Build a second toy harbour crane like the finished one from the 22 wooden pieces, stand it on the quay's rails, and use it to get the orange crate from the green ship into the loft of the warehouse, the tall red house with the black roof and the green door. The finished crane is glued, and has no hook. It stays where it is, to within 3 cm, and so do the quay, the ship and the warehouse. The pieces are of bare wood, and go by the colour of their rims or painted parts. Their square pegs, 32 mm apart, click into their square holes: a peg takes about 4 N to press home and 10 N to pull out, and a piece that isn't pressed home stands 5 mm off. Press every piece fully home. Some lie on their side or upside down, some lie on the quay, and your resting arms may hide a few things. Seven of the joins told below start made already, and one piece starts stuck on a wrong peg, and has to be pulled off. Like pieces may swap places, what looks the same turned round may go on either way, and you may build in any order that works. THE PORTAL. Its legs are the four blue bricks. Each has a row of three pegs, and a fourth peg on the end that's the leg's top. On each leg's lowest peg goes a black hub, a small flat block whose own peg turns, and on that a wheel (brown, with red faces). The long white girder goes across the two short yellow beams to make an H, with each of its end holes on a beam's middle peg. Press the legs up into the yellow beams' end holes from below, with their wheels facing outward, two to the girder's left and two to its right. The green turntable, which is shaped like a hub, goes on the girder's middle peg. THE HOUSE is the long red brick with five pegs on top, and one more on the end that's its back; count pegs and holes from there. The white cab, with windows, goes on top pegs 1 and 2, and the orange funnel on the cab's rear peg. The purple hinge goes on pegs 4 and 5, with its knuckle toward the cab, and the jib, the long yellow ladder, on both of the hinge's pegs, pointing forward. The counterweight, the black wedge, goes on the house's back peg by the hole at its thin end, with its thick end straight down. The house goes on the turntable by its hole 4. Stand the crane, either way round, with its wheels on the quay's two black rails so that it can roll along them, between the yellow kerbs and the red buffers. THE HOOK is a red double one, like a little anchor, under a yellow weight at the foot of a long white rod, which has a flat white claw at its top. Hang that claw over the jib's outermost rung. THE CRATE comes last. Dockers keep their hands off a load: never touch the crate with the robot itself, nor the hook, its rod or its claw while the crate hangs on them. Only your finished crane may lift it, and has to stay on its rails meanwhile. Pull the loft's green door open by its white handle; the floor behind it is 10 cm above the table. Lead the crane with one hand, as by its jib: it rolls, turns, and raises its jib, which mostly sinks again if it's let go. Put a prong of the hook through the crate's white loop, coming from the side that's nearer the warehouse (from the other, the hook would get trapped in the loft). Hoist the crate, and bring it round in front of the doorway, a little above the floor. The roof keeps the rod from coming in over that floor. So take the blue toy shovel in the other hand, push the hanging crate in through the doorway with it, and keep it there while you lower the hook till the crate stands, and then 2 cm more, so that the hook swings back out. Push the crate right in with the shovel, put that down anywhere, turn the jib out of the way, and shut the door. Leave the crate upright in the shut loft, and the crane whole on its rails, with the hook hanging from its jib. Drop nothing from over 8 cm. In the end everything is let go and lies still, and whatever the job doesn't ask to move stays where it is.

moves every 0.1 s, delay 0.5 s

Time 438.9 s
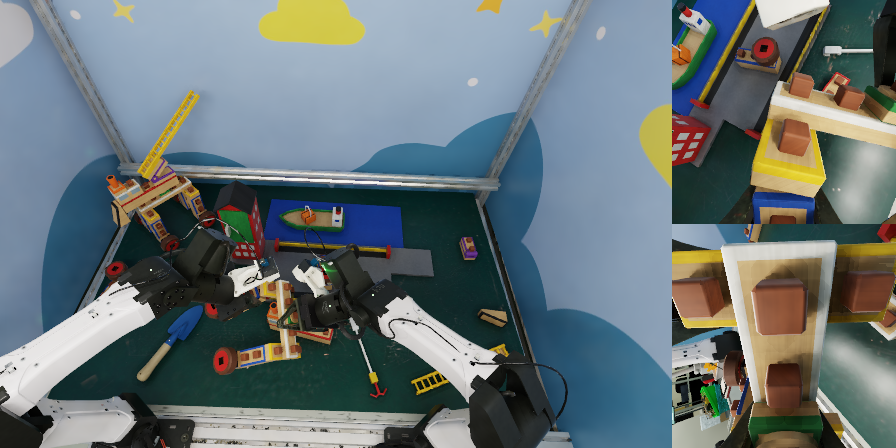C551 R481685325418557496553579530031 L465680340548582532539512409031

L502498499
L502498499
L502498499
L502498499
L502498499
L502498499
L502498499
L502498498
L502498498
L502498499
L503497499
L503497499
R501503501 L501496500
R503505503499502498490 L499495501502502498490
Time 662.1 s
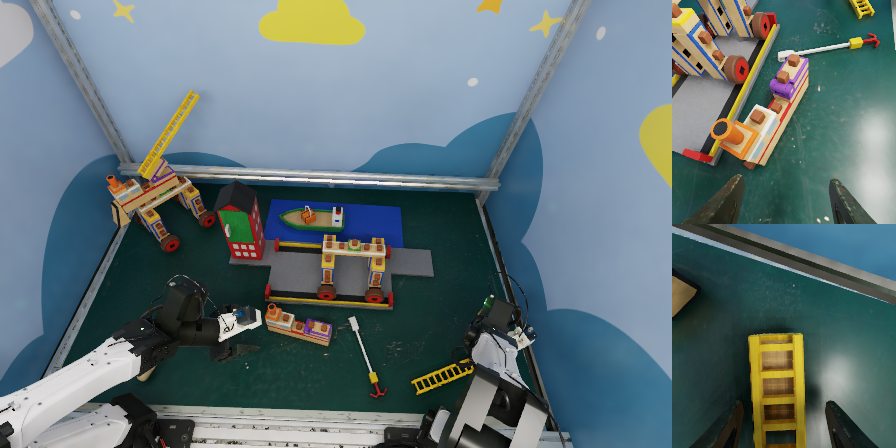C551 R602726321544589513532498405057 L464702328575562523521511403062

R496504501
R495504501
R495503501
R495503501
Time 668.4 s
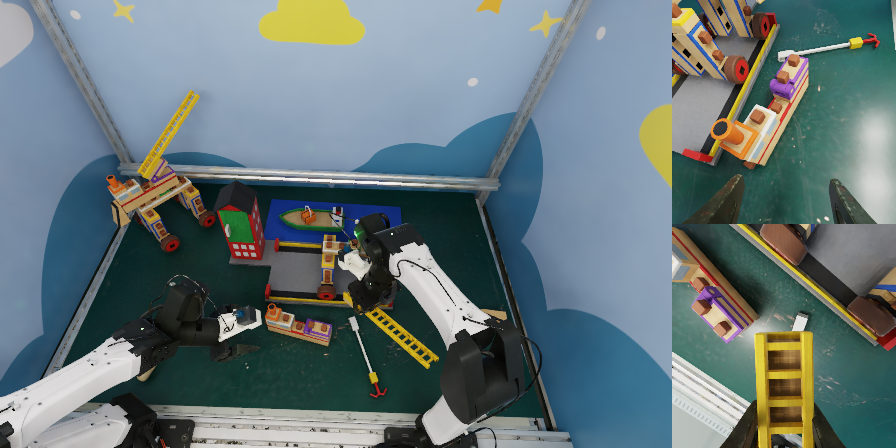C551 R523694340480598497578518560031 L464702328575562523521511403062

R472501489497471506490
R476505489497477506490
R480507491497483505490
R484507493498488505490
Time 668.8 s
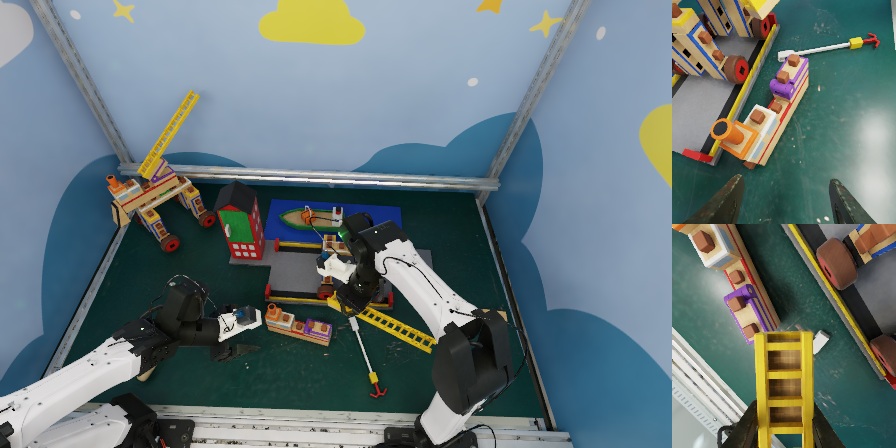C551 R516694339479597492559519579031 L464702328575562523521511403062

R487506494498492504490
R490507493497495503490
R493509492495497502490
R494511492494497501490
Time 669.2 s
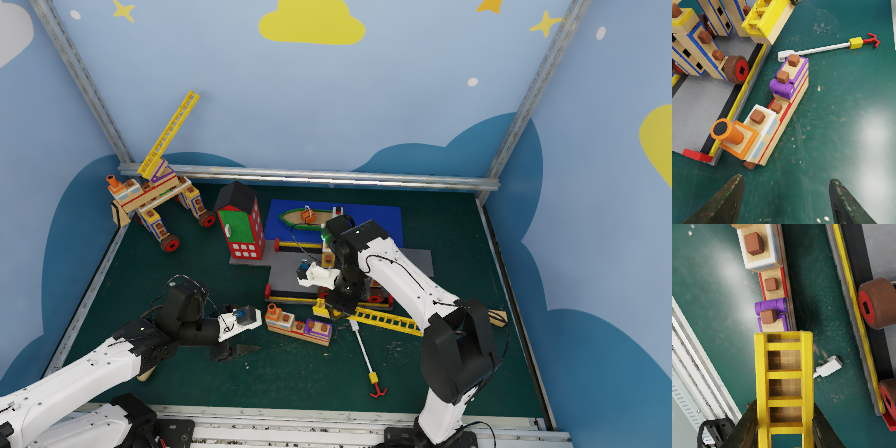C551 R509697338478597487537521591031 L464702328575562523521511403062

R493512492494498501490
R493512491495498501490
R494509490495498502490
R495505491495499502490
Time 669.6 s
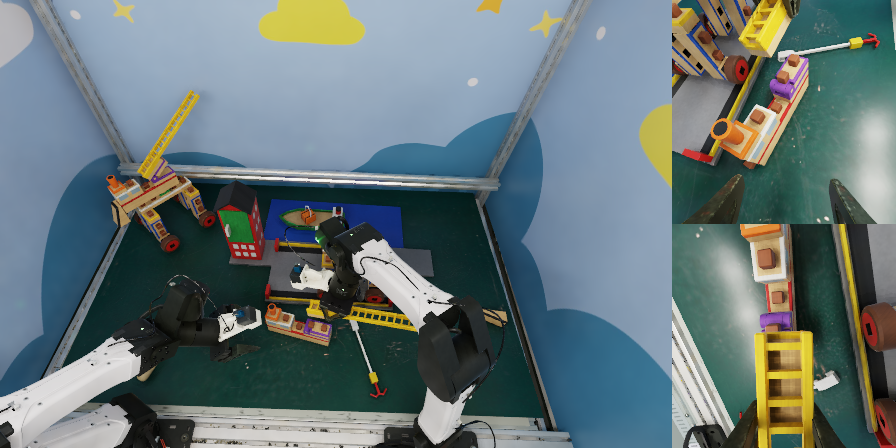C551 R506698339477597488530519594031 L464702328575562523521511403062

R496502492495499502490
R497501491495499501490
R497501491495499501490
R498502491494499501490
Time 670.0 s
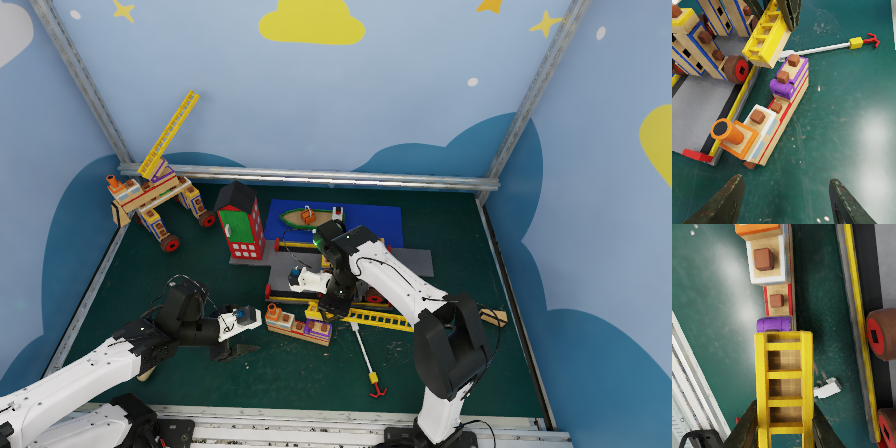C551 R505701339477597487529519594031 L464702328575562523521511403062

R498502491494499501490
R497502490494499501490
R498501491494499501490
R498501491495499501490
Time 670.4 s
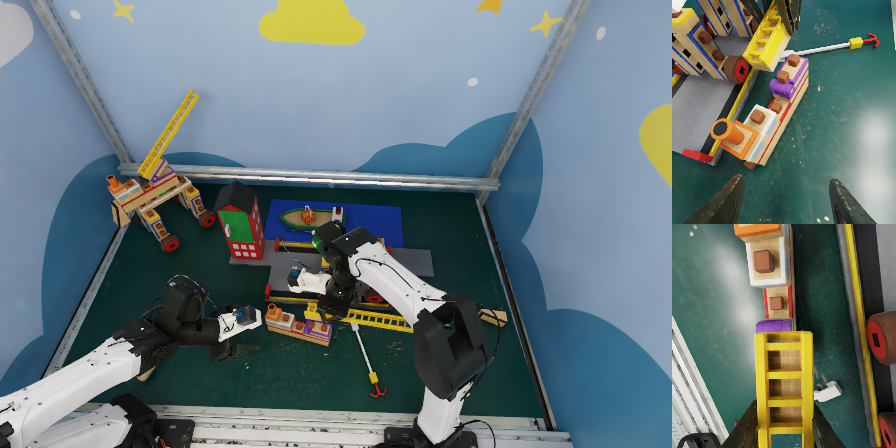C551 R504702339477596488529519594031 L464702328575562523521511403062

R498501491495499501490
R498501490494499501490
R498501490494499501490
R498501490494499501490
R498501491494499501490
R498501490494499501490
R499501491495499500490
R499501492496499500490
R499501492496499500490
R499501492496499500490
R500501492496499500490
R500501492496499500490
R500501492496499500490
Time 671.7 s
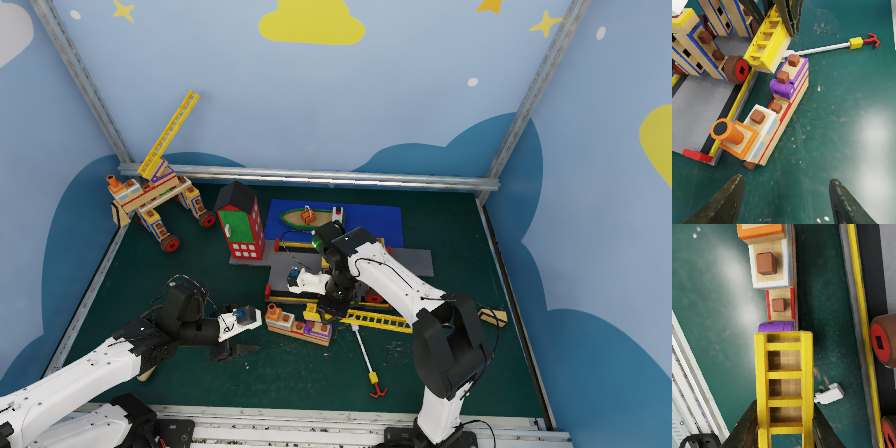C551 R504702339476596487528520594031 L464702328575562523521511403062

R500501492496499500490
R500500492496499500490
R500501492496499500490
R500501494497499500490
R500501495
R501501496
R501501496
R501501496
R501501496
R501501496
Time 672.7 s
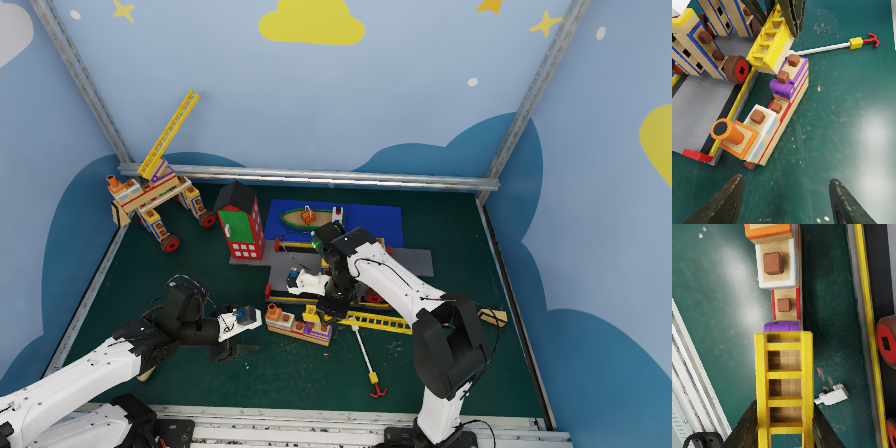C551 R503702338476596485528522594031 L464702328575562523521511403062

R501501496
R500501497
hold
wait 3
R499502499499500499490
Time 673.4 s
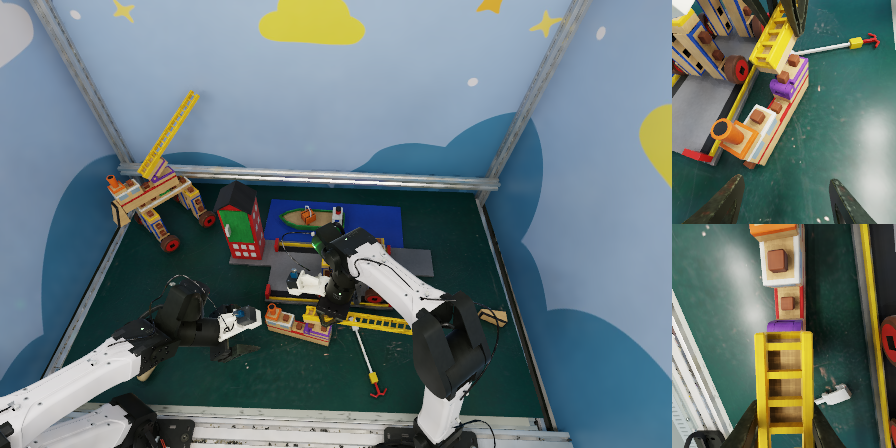C551 R503702337476596484528523593031 L464702328575562523521511403062

R497505498498499499490
R495506498498499498490
R495506498498498499490
R496502500
R497498502
R500496503502501501490
R502495503
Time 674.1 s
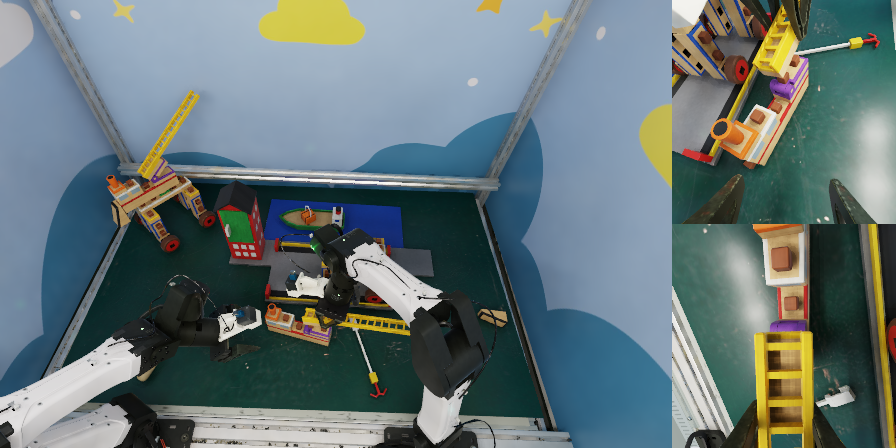C551 R503703336477596482527524593031 L464702328575562523521511403062

R501495503
R501495503
R501495502
R501495502
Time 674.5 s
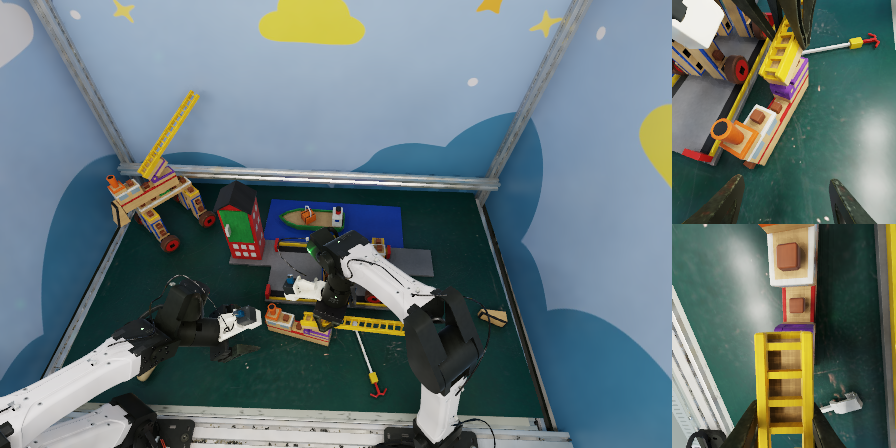C551 R502705335478595480526526593031 L464702328575562523521511403062

R501496502
R501495502
R501495502
R501495503
R501495503
R501495502
R501495502
R501495502
R501496502
R502489507504502502490
R503483511506503503490
R503483510505503503490
R502483509505503503490
R501487506504502503490
R499491504503501502490
R498493502503500501490
R498496501502500501490
R498497501
R499497502
R499496501
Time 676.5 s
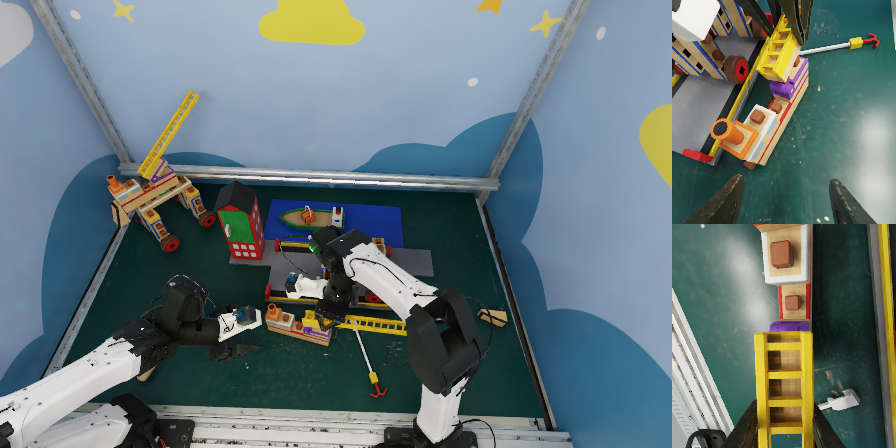C551 R503704336477595480527526593031 L464702328575562523521511403062

R500496501
R500496501
R500496501
R499496501
R499496501
R499496501
R499496501
R499496501
R499496501
R500496502
R500497502
R500498502
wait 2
R498497502
R495495503502499501490
R495496503
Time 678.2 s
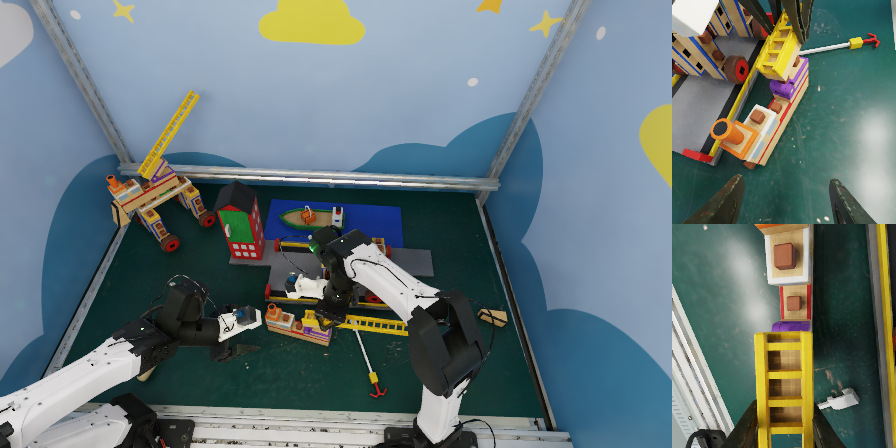C551 R503704336477595481527525593031 L464702328575562523521511403062

R496496503
R499497503501500500490
R501500503500501499490
R502500502
R502500502
R502500502
R502500502
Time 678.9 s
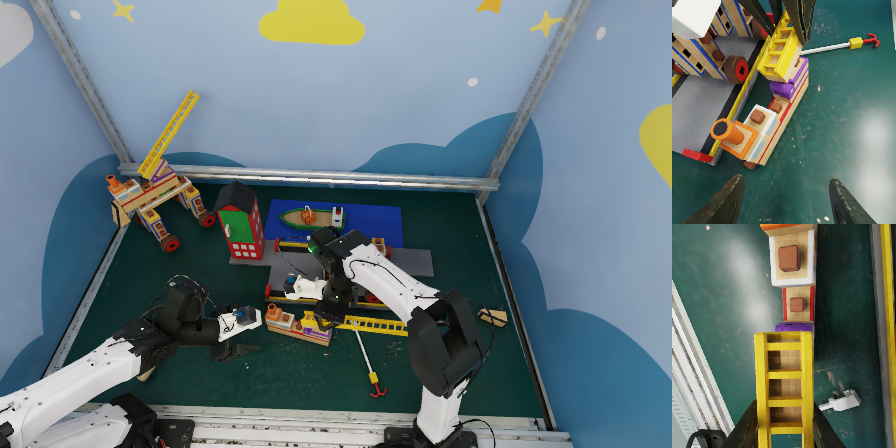C551 R502704335477595481526525593031 L464702328575562523521511403062

R501500502
R501500502
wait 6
R500500502
R499500502
R500497506501501501490
R500494511502502502490
R500495510502502502490
R501497507
R501501501500500500490
R500503497499499499490
R500504494498499499490
R500505494
R501505495
R501505495
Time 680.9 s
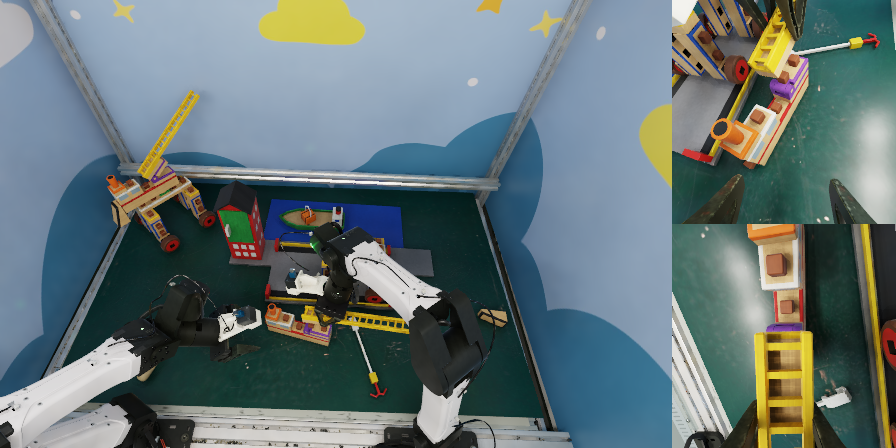C551 R503702337476596483527523593031 L464702328575562523521511403062

R502505495
R502505495
R502504495
R502504495
R502504495
R501504495
R501504495
R501504496
R501503497
R501503497
R501503497
R501503497
R501503497
R501502498
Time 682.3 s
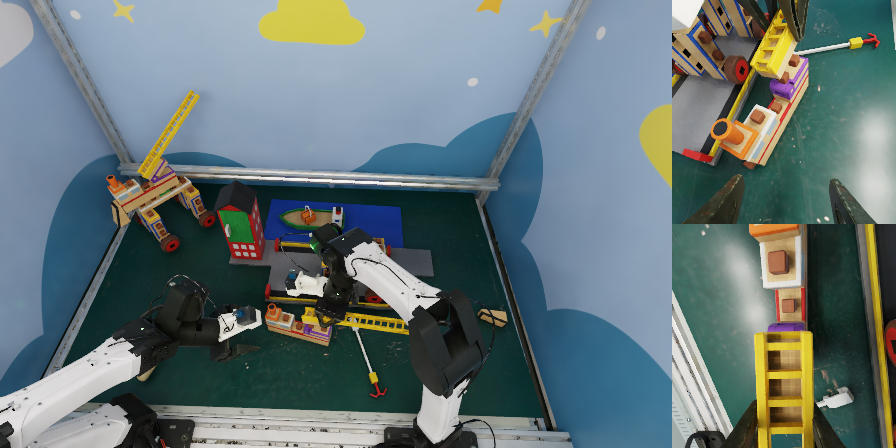C551 R503703337476596482527524593031 L464702328575562523521511403062

R501502498
R501502498
R500502498
R500502498
R500502498
R500502498
R500502498
R500502498
R500501498
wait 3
R497498500500499500490
R494496500501498501490
R494496500
R495496502
R498498503
R501500503500501500490
R502501502
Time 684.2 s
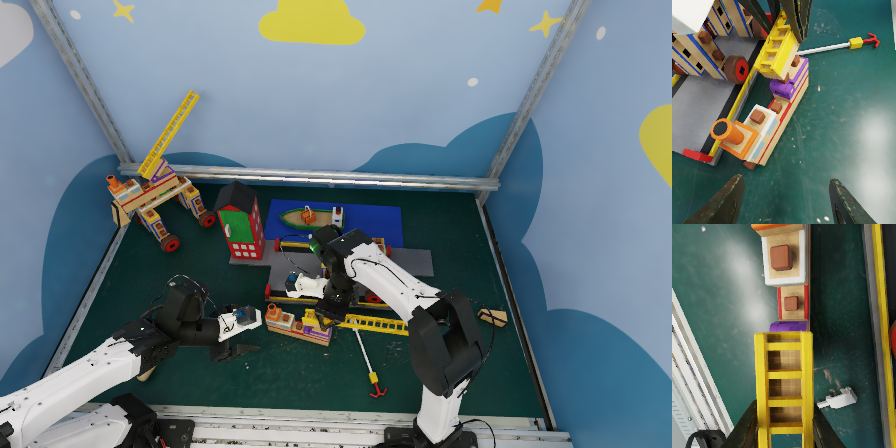C551 R503703336477596482527524593031 L464702328575562523521511403062

R502501502
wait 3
R501499504
R502497507501502501490
R502496510
R501496510
R500496508
R498496506
R498497504
R498499501500499500490
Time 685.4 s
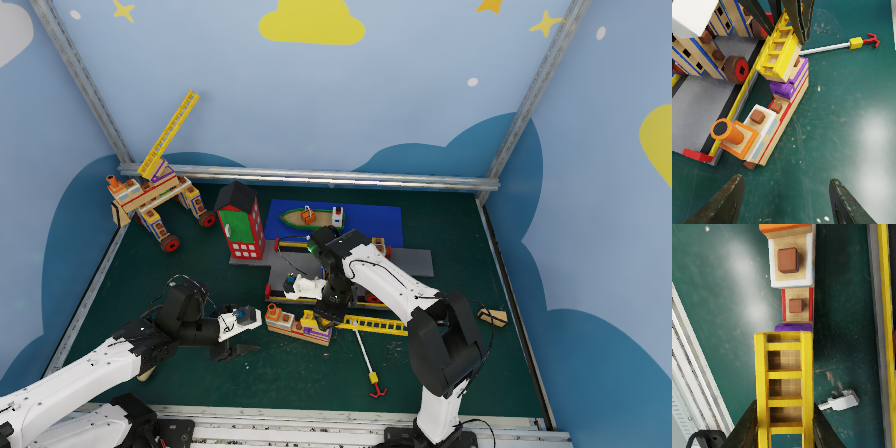C551 R502703336477596481526524593031 L464702328575562523521511403062

R498501499
R498500499
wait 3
R495498501501498501490
R492495501502498502490
R492495501502498502490
R494495502
R498497503501500501490
R501499503500500500490
R502500502
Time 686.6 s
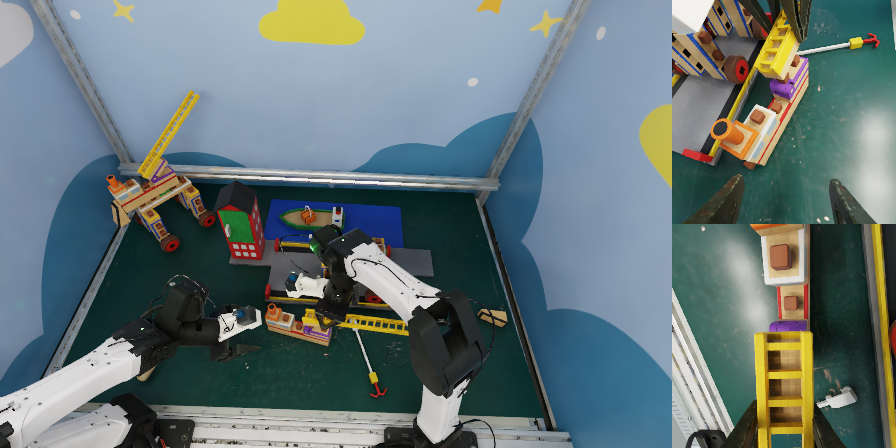C551 R503703336477596482527525593031 L464702328575562523521511403062

R501500502
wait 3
R501497506501501501490
R501495511502502502490
R501495510502502502490
R499495509
R497496504501500501490
R497498500
R497500498500499500490
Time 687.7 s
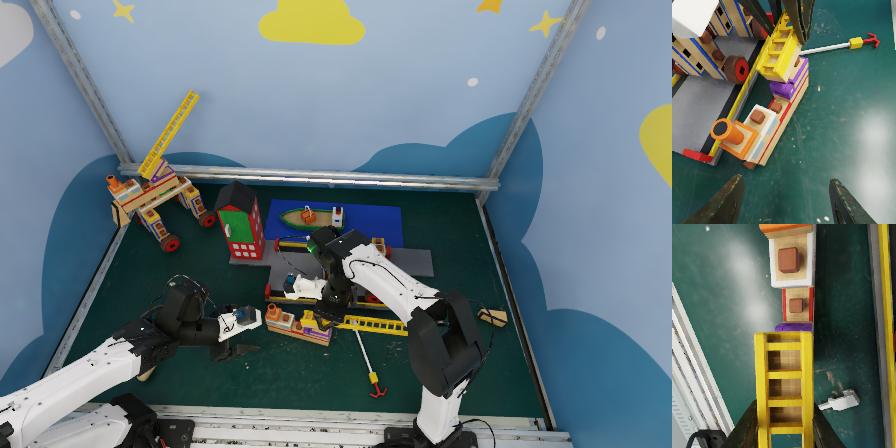C551 R502703336477596481526525593031 L464702328575562523521511403062

R497500499
hold
hold
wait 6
R497500502
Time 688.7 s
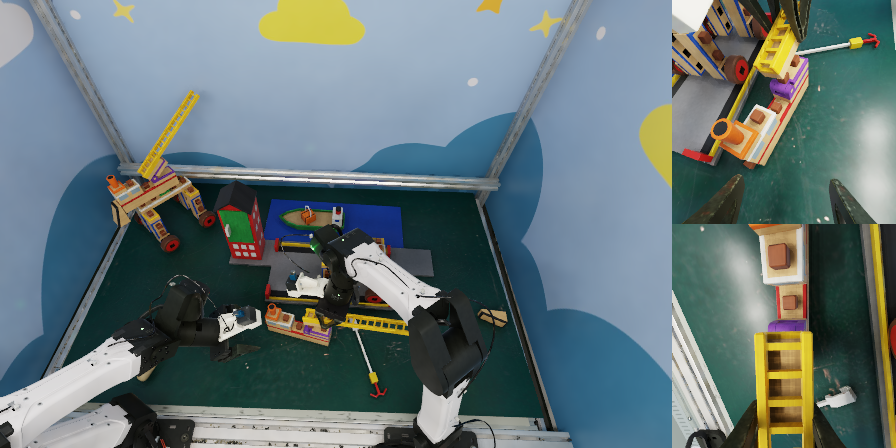C551 R503703336477596482528525593031 L464702328575562523521511403062

R494500503500499500490
R492499505
R493498505
R496497503
R501498500
R504498499
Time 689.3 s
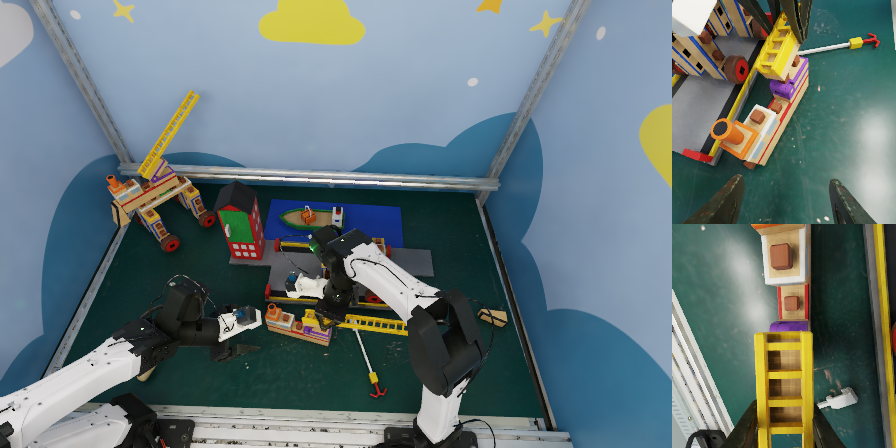C551 R503704336477596481527525593031 L464702328575562523521511403062

R504499498
R504499498
R504499498
R504498498
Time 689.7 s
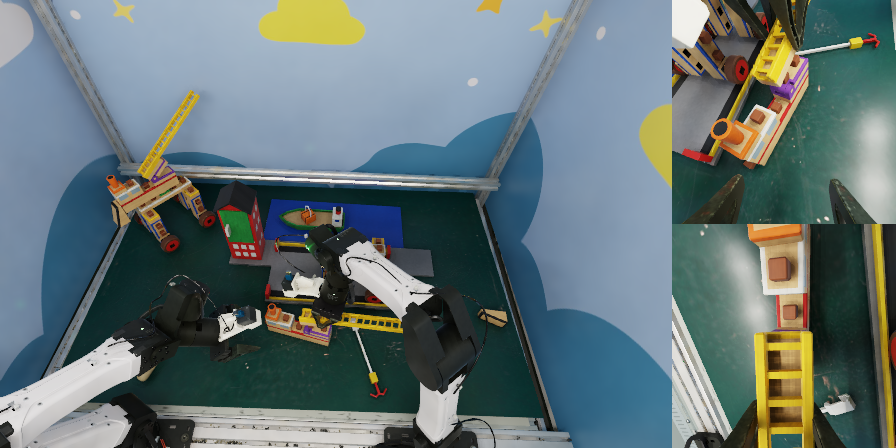C551 R501705337478596481526525593031 L464702328575562523521511403062

R504498498
R503498498
R503498498
R503497498
R502497498
R502497498
R502496499
R502496499
R502496499
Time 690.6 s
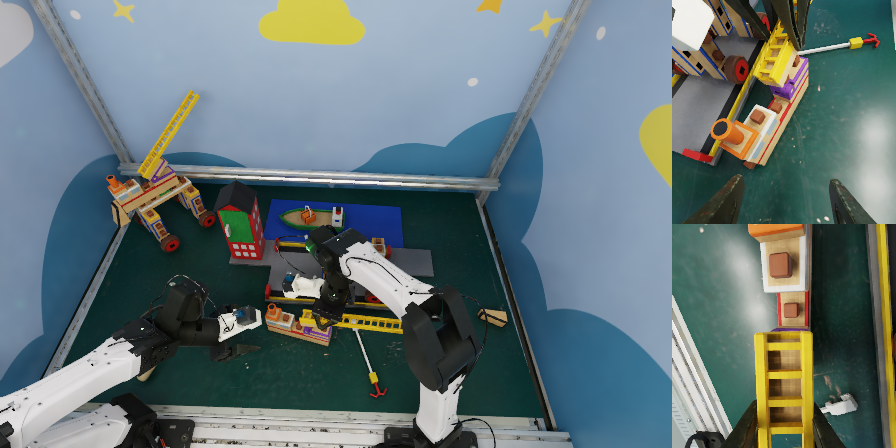C551 R501705337478596480526525593031 L464702328575562523521511403062

R502496499
R505493500502501501490
R508489501503502502490
R507489501503502502490
R505491502502502502490
R501497500501500501490
R499502499499499500490
R498504498
R499503498
R499503499
R499503499
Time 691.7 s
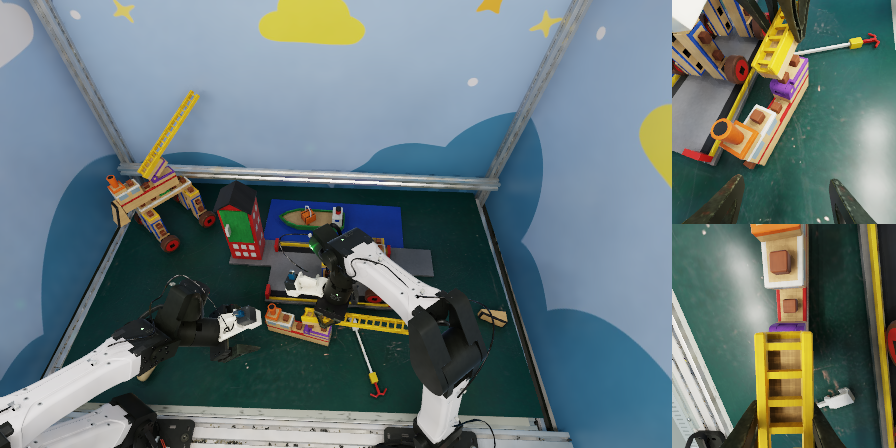C551 R503703337476596482527524593031 L464702328575562523521511403062

R500503499
R500503499
R499503499
R499503499
R500503499
R500503499
R499503499
R499503499
R499503499
R499503499
R500506499498500498490
R501509499497500498490
R501509499497500498490
R501509499497500498490
R501510499497500498490
R501509499497500498490
R501507499
R501505500
R500504500
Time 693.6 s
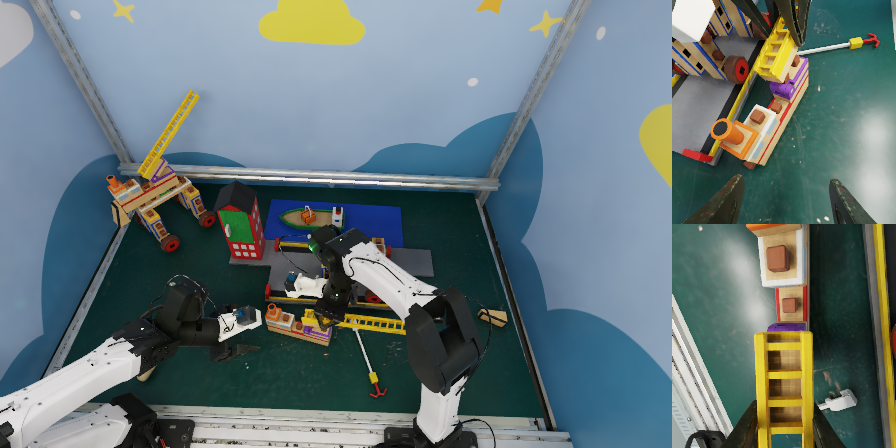C551 R503705337478596481527525593031 L464702328575562523521511403062

R500504500
R500504500
R500504500
R500504500
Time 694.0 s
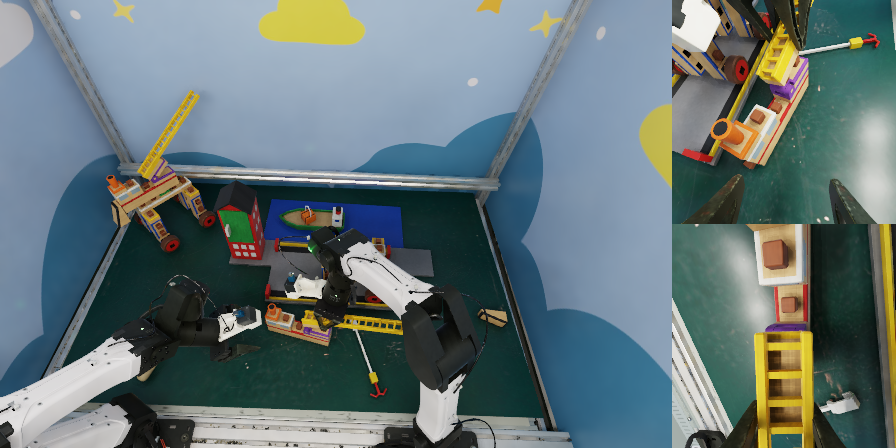C551 R503706336478595479528527592031 L464702328575562523521511403062

R500504500
R500504500
R500504500
R500504500
R501504501
R501504501
R501504500
R501503500
R502503500
R502503500
R502503498501500499490
R503502495503500499490
R504501492504499499490
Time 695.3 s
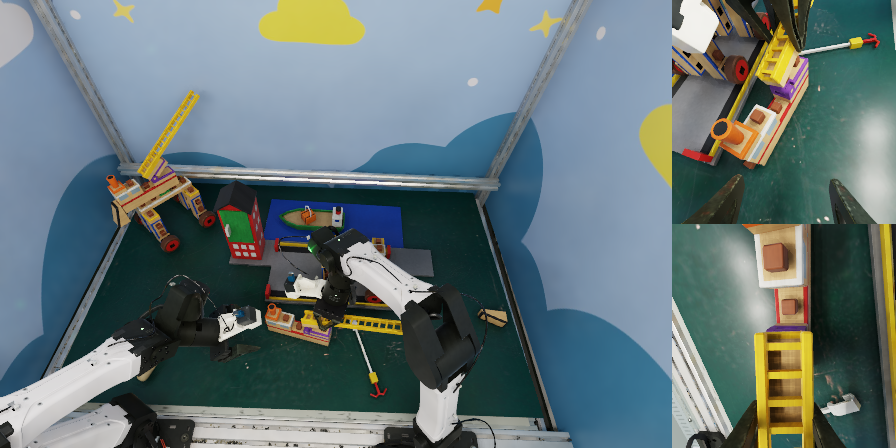C551 R502706337478595479528527592031 L464702328575562523521511403062

R505501492504499498490
R504501493503499498490
R504501494501500497490
R504501494
R504501494
R504501494
R504501494
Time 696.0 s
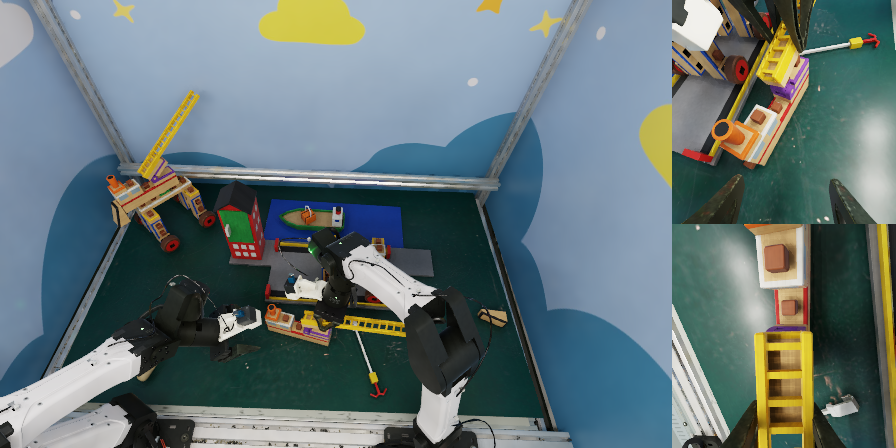C551 R502706336477596482527524593031 L464702328575562523521511403062

R504501494
R504501495
R505502496
R505502497
R505502498
R505502498
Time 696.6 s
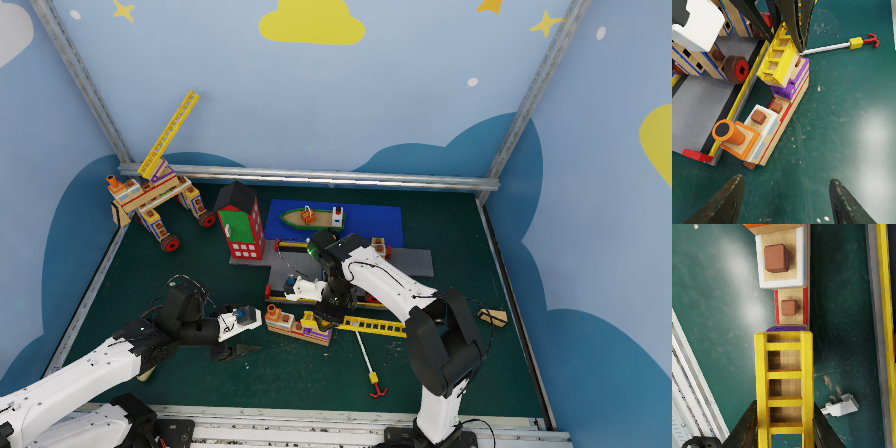C551 R502706336477596483527523594031 L464702328575562523521511403062

R505502498
R505502498
R505502498
R505502498
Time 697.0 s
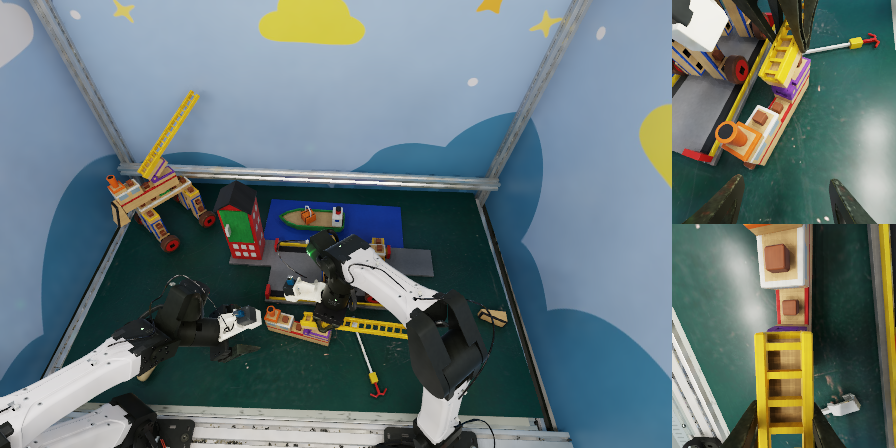C551 R502706335477596483527522594031 L464702328575562523521511403062

R505502498
R504502497
R504502498
R505501497
R505500497
R505500497
R505500497
R505500497
R505500497
R505500497
R505500497
R505500497
R504500497
R504500497
R504499497
R504500497
R504500497
R504499497
R504499496
R504498496
R504498496
R504498497
R502498499
R503498501
R503498502
R503498502
R502498502
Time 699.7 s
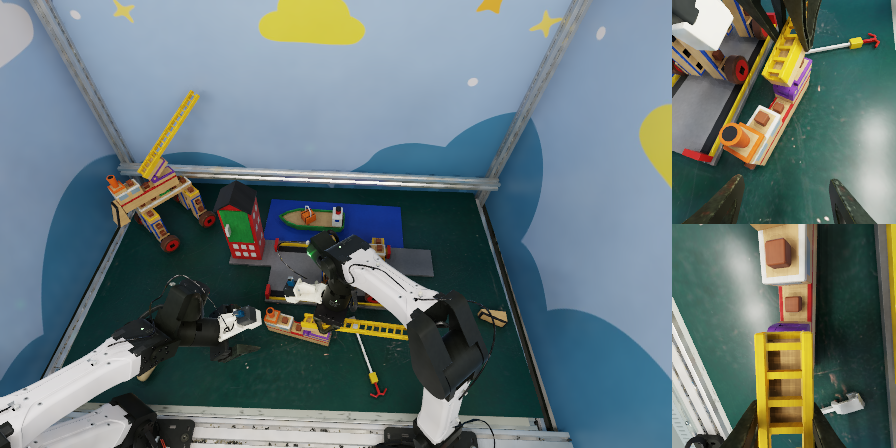C551 R502706334478596482527524593031 L464702328575562523521511403062

R502498502
R503498502
R503498503
R503498503
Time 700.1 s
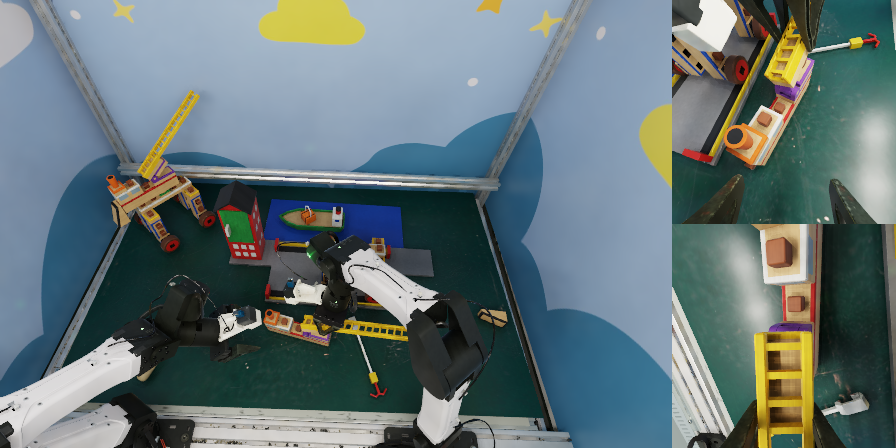C551 R502706333478596481527525593031 L464702328575562523521511403062

R502498502
R502498502
R502497502
R501495503
R501495503
R501496503
R501496503
R501496503
R501495503
R501496503
R501496503
R501496503
R501496503
R501496503
R501496504
R499496504
R497496505
R496497505502500503490
R495497506502500503490
R494497506502500504490
R494497506502500504490
R494496505502500504490
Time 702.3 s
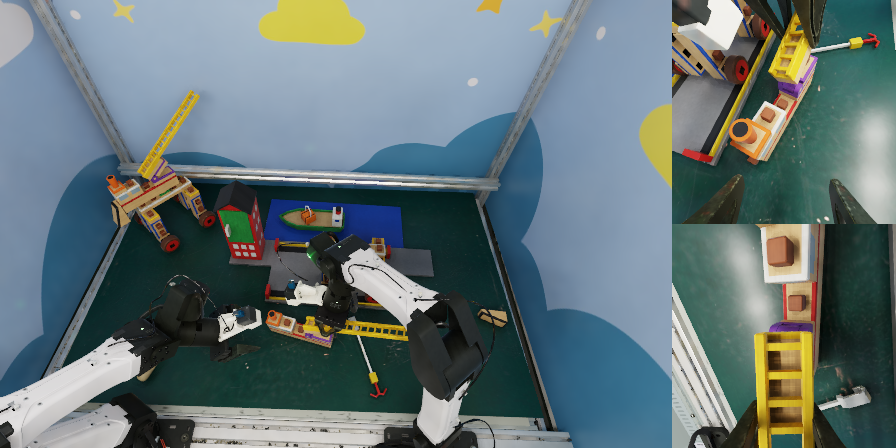C551 R504705333481596480527525593031 L464702328575562523521511403062

R494495505502500504490
R494495505502500504490
R494495505502500504490
R493495505503500504490
R493495506503500504490
R493495506503500504490
R493495506503500504490
R493495506502500504490
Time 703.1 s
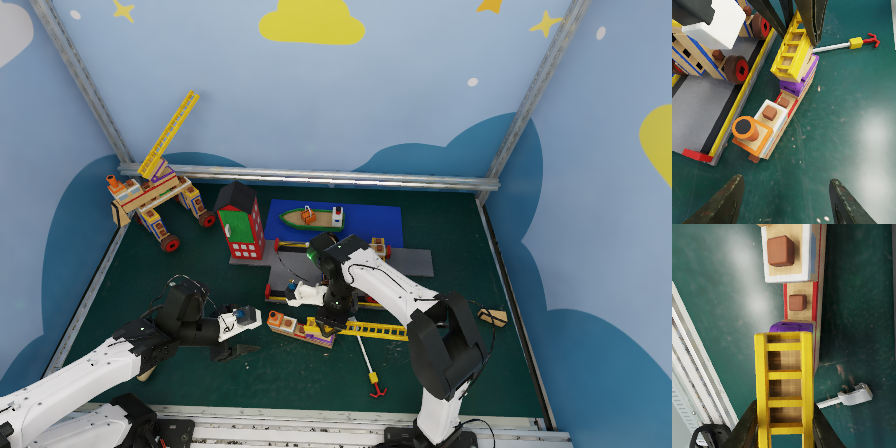C551 R504705332481596479527525593031 L464702328575562523521511403062

R493495506503500504490
R493496506503500504490
R492496506503500504490
R493496506503500504490
R492496506503500505490
R492496506503500505490
R493495506502500505490
R493494505502500504490
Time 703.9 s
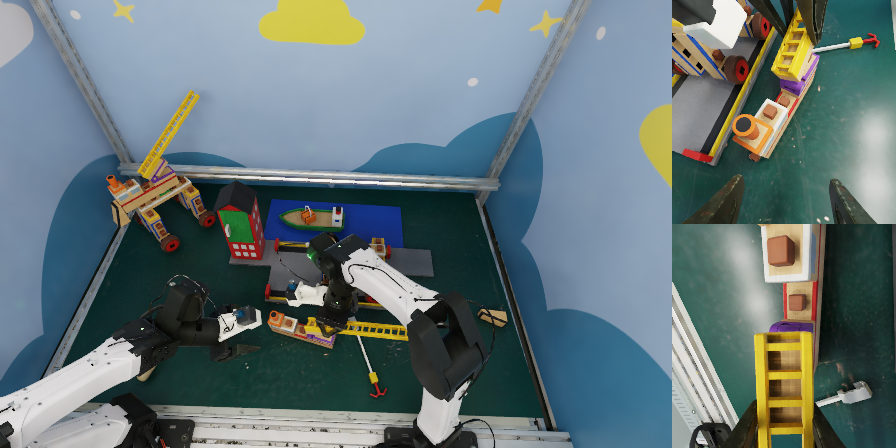C551 R504705332482596479528525593031 L464702328575562523521511403062

R493494505502500504490
R492494505503500504490
R491494506503500505490
R491494507503500506490
R491494507503500506490
R491494507503500506490
R490494506503500506490
R490494506503500506490
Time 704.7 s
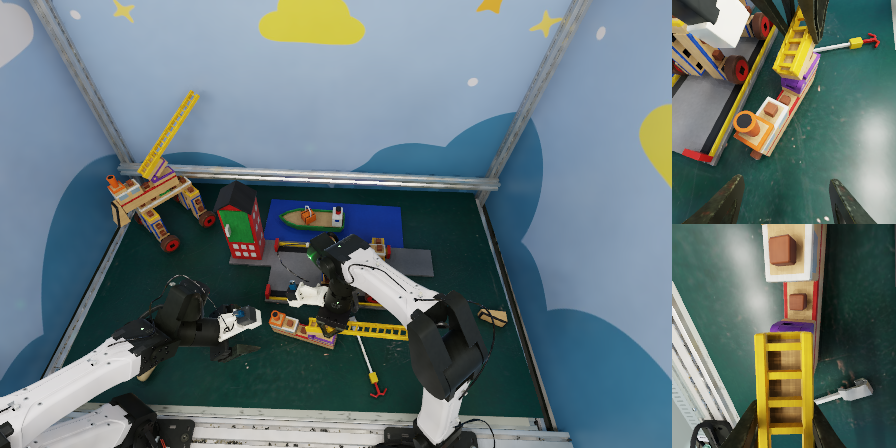C551 R505705332483596479528525593031 L464702328575562523521511403062

R490494506503500506490
R490494506503500506490
R490494507503500506490
R491495506503500505490
R491495506503500505490
R498503502504502505490
R506511498504504504490
R506512498508504506490
R505513500510503507490
R504513501511503506490
R504514502511502506490
R504514503512502505490
R503515503512501505490
R503515504513501505490
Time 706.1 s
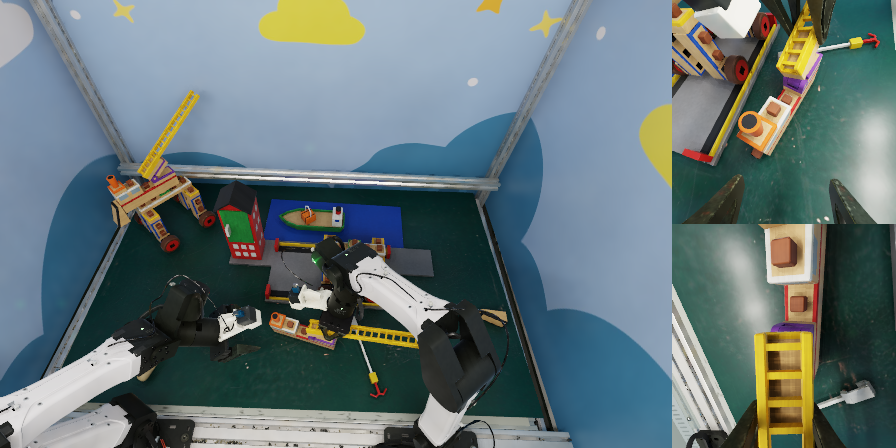C551 R505706331479596484528522593031 L464702328575562523521511403062

R503515504513501505490
R505517503508502501490
R506518501504501498490
R511522495498501493490
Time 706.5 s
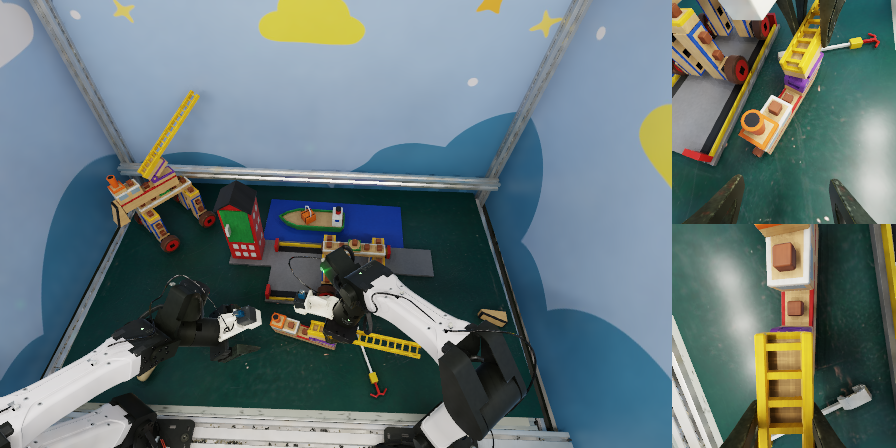C551 R506707330469595497527512595031 L464702328575562523521511403062

R515525488494501491490
R518527483491501487490
R522530478487500483490
R521530478485501486490
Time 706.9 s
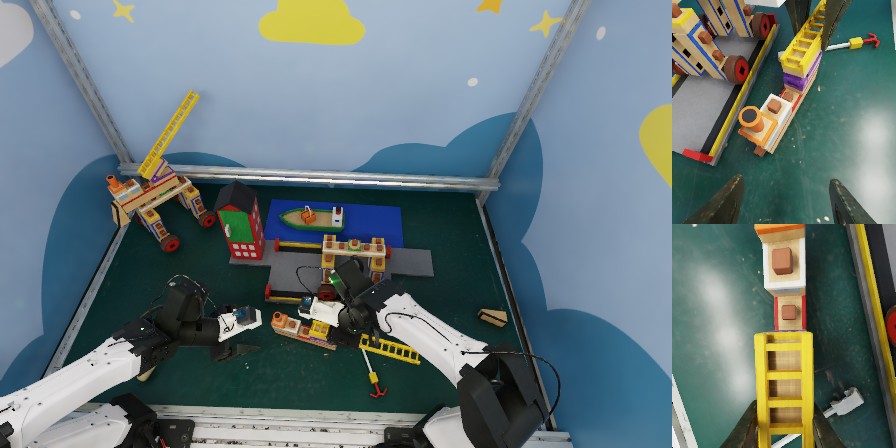C551 R507709330464593509528501596031 L464702328575562523521511403062

R521529478483501489490
R522531477485501493490
R522533475487501495490
R521533474491500493490
